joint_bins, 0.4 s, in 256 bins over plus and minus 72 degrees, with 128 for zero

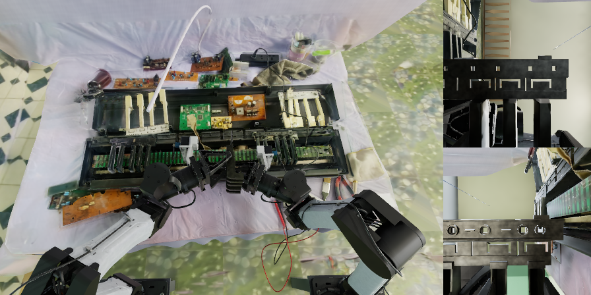R joints 34 110 36 73 -31 90, 329 16 147, 42 91 -1, -2 0 -100, 40. L joints -26 85 36 49 40 -90, 317 33 235, 40 -91 -2, 1 -1 100, 77. Camera 58 43 842, 44 0 -90, -2 -100 -1

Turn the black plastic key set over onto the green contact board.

128 128 128 128 128 128 66 127 130 130 128 127 128 209
